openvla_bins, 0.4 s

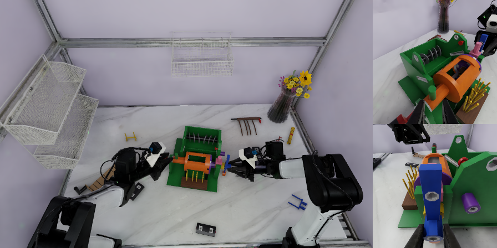R 183 176 885, -96 5 28, 15 -74 65, 22. L -72 131 841, 76 -29 58, 61 63 -48, 23. Camera 878, 0 -64 -77

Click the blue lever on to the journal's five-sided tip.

127 125 128 128 128 128 0 128 128 128 128 128 128 63
